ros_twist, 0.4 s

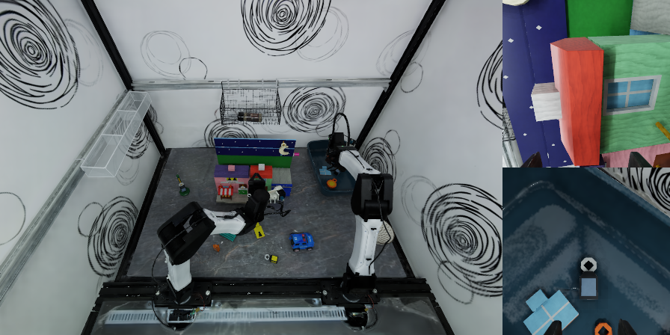R 540 -393 113, 44 -47 -76, -72 -70 1, 39. L 393 28 173, 98 -4 -17, -17 1 -98, 59. Camera -128 55 890, 64 0 -77, -1 -100 0

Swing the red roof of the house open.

right_twist: {linear: {x: 0.000, y: 0.000, z: 0.000}, angular: {x: 0.00, y: 0.00, z: 0.00}}
right_gripper: {position: 0.039}
left_twist: {linear: {x: -0.001, y: 0.001, z: -0.001}, angular: {x: 0.00, y: 0.00, z: 0.00}}
left_gripper: {position: 0.060}
